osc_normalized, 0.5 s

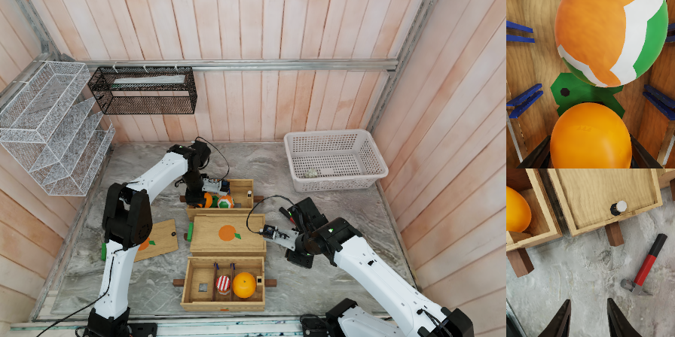R 191 -181 131, 26 25 -93, 93 -33 17, 35. L 425 112 46, 1 -10 -99, -100 2 -1, 64. Camera -119 -62 882, 63 -1 -77, -2 -100 0

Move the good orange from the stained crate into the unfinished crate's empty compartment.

[0.000, 0.000, 0.000, 0.000, 0.000, 0.000, 0.23, -0.032, 0.004, 0.411, 0.001, -0.001, 0.009, -0.24]
